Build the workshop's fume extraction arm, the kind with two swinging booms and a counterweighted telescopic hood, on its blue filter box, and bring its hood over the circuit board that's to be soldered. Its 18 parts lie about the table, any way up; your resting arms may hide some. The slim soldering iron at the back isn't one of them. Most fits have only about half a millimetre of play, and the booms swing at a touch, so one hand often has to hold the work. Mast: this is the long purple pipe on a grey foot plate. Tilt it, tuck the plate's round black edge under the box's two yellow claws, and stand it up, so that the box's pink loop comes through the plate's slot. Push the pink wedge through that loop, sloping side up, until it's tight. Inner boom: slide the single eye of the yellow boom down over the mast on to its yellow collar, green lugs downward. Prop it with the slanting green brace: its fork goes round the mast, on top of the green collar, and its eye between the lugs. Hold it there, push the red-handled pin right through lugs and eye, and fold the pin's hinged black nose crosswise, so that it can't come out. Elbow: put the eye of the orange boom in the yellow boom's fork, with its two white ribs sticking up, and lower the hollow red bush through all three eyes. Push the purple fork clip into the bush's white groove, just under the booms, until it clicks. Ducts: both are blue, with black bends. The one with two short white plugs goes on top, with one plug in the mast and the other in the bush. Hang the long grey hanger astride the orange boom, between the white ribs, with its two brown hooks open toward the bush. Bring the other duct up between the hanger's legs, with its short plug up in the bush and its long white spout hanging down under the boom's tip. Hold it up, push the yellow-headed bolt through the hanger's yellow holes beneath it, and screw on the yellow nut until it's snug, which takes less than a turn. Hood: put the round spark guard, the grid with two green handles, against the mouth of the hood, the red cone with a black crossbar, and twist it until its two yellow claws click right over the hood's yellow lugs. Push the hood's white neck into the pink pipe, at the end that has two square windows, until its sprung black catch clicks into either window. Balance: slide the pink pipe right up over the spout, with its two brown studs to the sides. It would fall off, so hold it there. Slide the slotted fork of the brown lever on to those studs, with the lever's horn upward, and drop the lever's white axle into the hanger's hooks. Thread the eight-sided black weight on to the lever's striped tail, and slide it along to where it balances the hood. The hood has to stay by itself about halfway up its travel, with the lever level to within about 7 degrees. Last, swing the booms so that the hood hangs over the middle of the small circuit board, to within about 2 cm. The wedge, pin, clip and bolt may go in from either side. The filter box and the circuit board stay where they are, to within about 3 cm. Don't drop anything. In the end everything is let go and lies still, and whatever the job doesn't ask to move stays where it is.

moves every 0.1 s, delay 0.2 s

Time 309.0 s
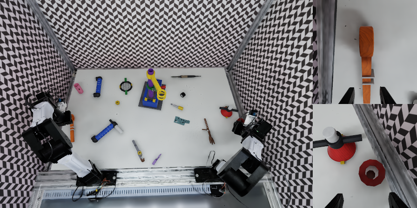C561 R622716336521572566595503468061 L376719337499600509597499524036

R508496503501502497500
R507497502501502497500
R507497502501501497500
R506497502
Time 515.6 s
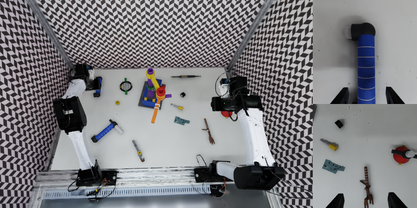C561 R577676347497589546600501505059 L403723406505586550599490507051

R500498499
R500498500
R500498500
R499498500
R499498500
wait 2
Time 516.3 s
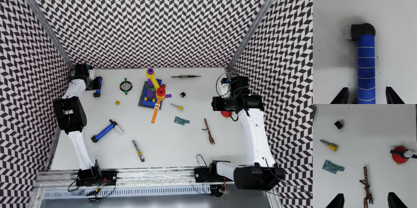C561 R578675347497588547600501504059 L403722406505586550599490507051

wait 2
L501509504
L503516508499501500500
L504520511
L504516510
L504507512
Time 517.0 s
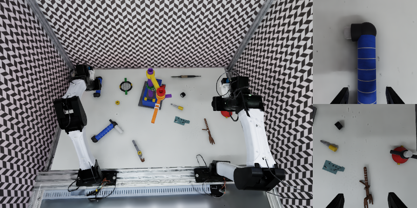C561 R578675347497588547600501504059 L403726406505587549599490507051

L503500513503501500500
L502498515504501501500
L503501513
L504502510
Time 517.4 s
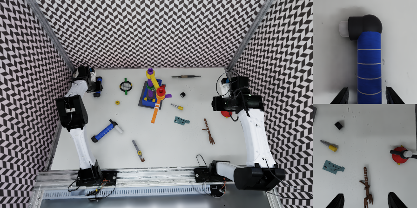C561 R578675347497588547600501504059 L402731408505588548599490507051

L504503509
L504502510
L504501510
L504500509
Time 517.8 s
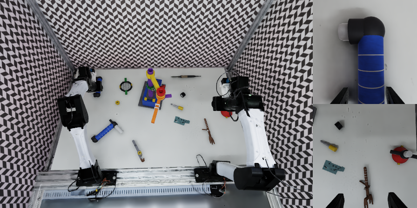C561 R578675347497588547600501504059 L402733409505587548599490507051

L505500507
L505500505
L505499505
L505500504
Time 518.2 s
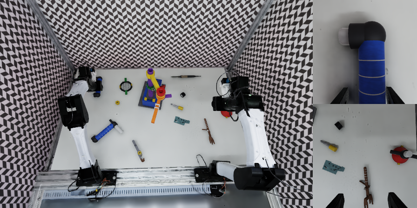C561 R578675347497588547600501504059 L402733410505587550599490507051

L505500504
L504500503
L503500502
hold
hold
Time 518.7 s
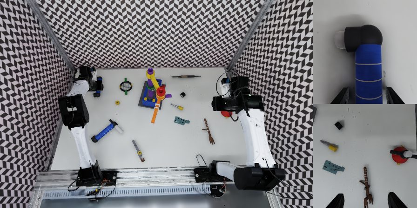C561 R578675347497588547600501504059 L403733411505586550599490506051

hold
hold
L500500500500499500460
L500500499499499500460
L500499500500500500469
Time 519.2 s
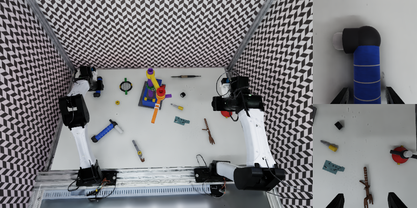C561 R578675347497588547600501504059 L403733412505586550599490506042

L500499500500500500472
L500499499500500500472
L500499499500500500471
hold
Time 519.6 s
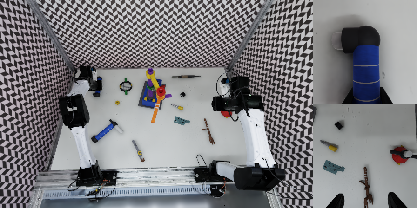C561 R578675347497588547600501504059 L403733412505586550599490507030

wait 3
L500492499
L500485499
L506470497500500498490
L511456495501499496490
L521435492503499491490
L529416490506498488490
L524423495508499490490
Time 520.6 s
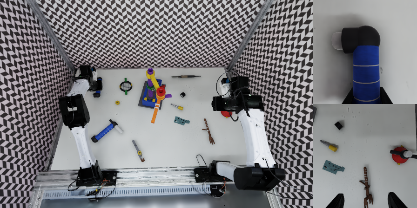C561 R578675347497588547600501504059 L404732410506588546599489508030

L527420494509499488490
L531424490507498485490
L537423484505498482490
L530437488505498486490
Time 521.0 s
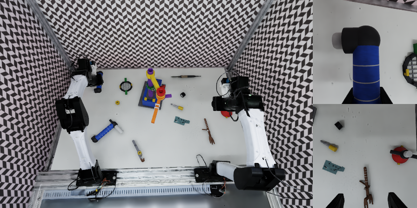C561 R578675347497588547600501504059 L412713408513585551597480510030

L531431487507498485490
L534429484507498483490
L539421481507497480490
L532433485507498484490
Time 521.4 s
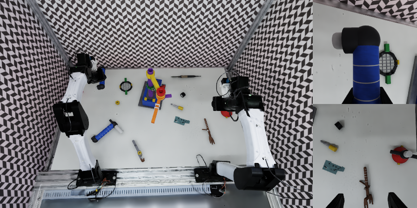C561 R578675347497588547600501504059 L421698405522582553594467512030

L534430484508498483490
L537430482507498481490
L544426477507497478490
L535438482507498483490
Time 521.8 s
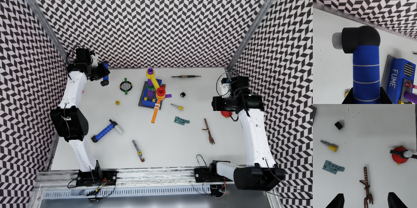C561 R578675347497588547600501504059 L431683401531575558587453514030

L537434480508498482490
L540436479508497480490
L547433476508496476490
L556430472510496473490
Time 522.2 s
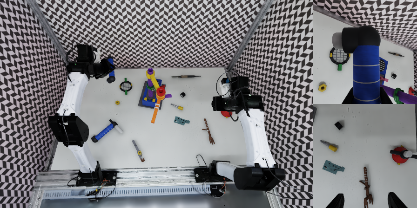C561 R578675347497588547600501504059 L443668397541567562578439515030

L559431471511496471490
L552441476511495473490
L544450481510495474490
L536457486510494476490
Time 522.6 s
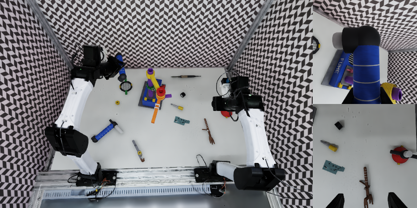C561 R578675347497588547600501504059 L461653388552554566562423514030

L533461487510493477490
L534461485511492476490
L531461485512493478490
L530462485513493476490
